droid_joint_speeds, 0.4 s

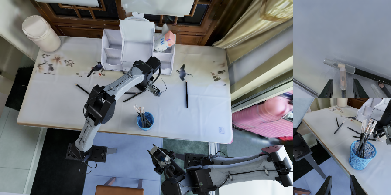R joints 108 56 31 -16 51 34, 46 -27 166, 59 69 -42, 76 -65 1, 30. L joints -36 136 115 -65 -5 87, 393 41 21, 10 3 -99, -84 54 -7, 33. Camera 51 0 885, 30 2 -95, 8 -100 0

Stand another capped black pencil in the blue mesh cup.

[0.00, 0.00, 0.00, 0.00, 0.00, 0.00, 0.68, 0.00, 0.01, 0.00, 0.00, -0.01, 0.01, 0.70]
